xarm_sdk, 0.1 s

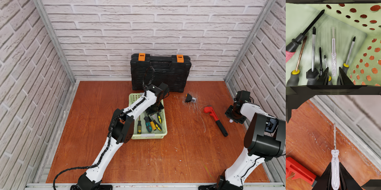R 385 -487 49, 30 -31 -90, -69 -72 2, 17. L 430 -4 37, 17 1 -99, 40 -91 6, 24. Camera -129 64 891, 64 0 -77, -1 -100 0
right.set_servo_cartesian([384.8, -486.9, 48.7, 178.6, -25.8, -43.1])
right.set_gripper_position(155)
left.set_servo_cartesian([429.6, -3.8, 36.5, 176.4, -9.2, 24.3])
left.set_gripper_position(226)

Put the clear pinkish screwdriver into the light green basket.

right.set_servo_cartesian([395.2, -456.0, 106.3, 178.8, -28.3, -37.6])
right.set_gripper_position(1)
left.set_gripper_position(222)
